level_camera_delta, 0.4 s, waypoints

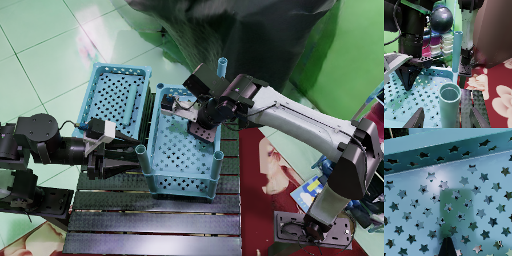R 1 759 405, -42 90 12, 27 0 96, 0. L -121 643 287, 97 23 6, 6 -1 -100, 51. Camera 950, 0 88 48, 100 -1 0

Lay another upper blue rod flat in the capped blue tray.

R518522489496500494500 L515494500502501493501
